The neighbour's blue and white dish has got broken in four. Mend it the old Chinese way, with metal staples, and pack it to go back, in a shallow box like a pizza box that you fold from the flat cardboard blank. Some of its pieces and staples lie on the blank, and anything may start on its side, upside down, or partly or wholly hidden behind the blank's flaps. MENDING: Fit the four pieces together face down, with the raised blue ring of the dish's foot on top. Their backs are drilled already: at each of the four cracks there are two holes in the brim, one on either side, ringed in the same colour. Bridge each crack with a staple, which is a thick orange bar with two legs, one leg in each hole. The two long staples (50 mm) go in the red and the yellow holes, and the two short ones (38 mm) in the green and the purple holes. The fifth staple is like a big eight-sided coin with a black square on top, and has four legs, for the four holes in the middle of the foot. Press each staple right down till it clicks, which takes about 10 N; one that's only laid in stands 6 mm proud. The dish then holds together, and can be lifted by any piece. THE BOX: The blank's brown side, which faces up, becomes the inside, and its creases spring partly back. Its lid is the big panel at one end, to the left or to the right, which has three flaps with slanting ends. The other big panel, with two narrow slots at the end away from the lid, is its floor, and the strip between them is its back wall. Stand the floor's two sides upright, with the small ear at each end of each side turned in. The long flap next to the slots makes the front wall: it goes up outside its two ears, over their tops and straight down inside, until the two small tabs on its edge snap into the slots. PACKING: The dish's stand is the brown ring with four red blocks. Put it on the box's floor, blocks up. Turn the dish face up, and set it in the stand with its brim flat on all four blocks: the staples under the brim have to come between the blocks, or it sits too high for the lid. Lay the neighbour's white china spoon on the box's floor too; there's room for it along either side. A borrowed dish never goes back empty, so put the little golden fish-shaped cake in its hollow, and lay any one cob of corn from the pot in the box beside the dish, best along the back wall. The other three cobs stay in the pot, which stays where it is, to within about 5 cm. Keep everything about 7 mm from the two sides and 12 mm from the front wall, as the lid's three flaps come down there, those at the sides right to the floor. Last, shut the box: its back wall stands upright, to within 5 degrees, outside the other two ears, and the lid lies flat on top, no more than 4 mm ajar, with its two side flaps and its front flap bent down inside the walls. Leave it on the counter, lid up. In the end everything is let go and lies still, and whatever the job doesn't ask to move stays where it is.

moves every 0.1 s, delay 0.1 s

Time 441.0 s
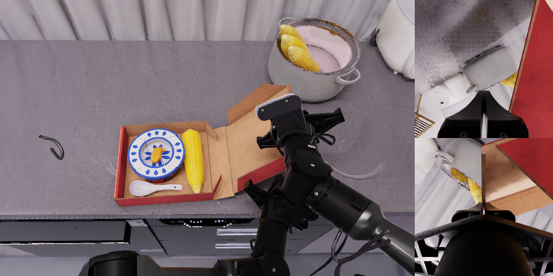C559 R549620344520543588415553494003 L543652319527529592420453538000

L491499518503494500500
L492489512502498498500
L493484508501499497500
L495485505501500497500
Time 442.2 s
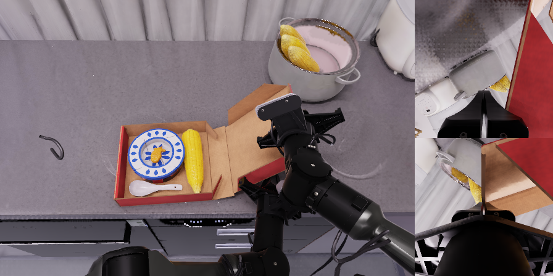C559 R549620344521542588415553494003 L540653323520525595418451531000

L500497501
L499497501
L499498501
L499498501
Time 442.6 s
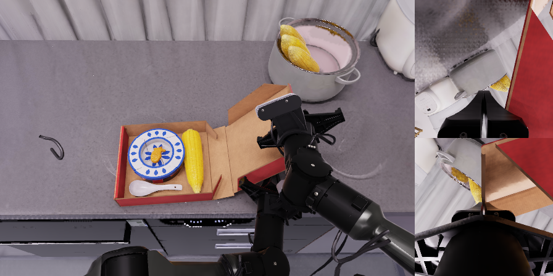C559 R549620344521542588415553494003 L540653323521525594419451531000

L499499501
L499499501
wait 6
R499500500500500500527
R500500500500500500527
R498500500500499500518
R492501501499497501500 L501502499
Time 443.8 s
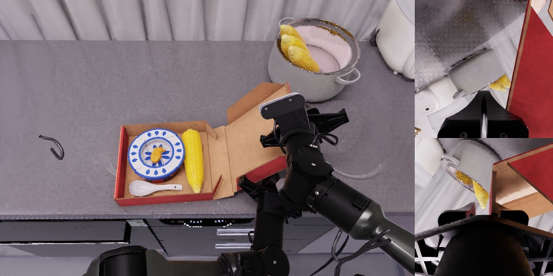C559 R551620344524542587415553498027 L540652324521525595418451531000

R492501501499497501500 L501502499
R492501501499497500500 L501502499
R493501501 L501502499
R494501500 L501502499
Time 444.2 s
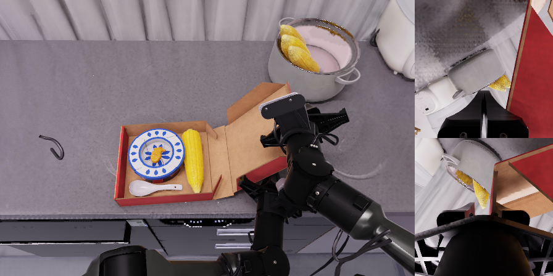C559 R551620344524542587416553497028 L540652324520525595418452530000

R495501500 L501502499
R494498492 L501502499
R492494484500499500500 L501502499
R501485479500500504500 L501502499
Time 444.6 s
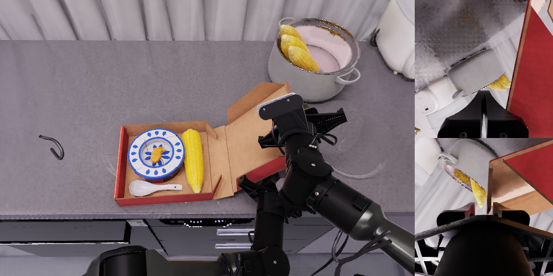C559 R548620343521543588415553494028 L539651324520525595418452530000

R513476477500503509500 L501502499
R536475478498505517500
R552479479496506522500
R557488477497505523500 L498498499499499498500
